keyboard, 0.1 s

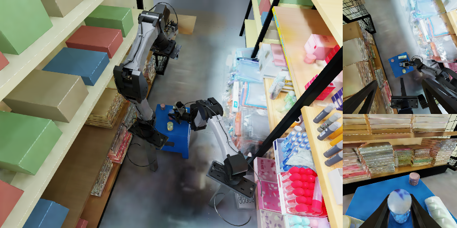R 2 993 779, -88 20 44, 45 2 89, 38. L -13 537 781, 27 87 42, 86 -2 -52, 92. Camera 1321, 0 79 61, 100 0 0

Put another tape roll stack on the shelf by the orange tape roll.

R> d4 r33 w5 i2 e3 j1 x38
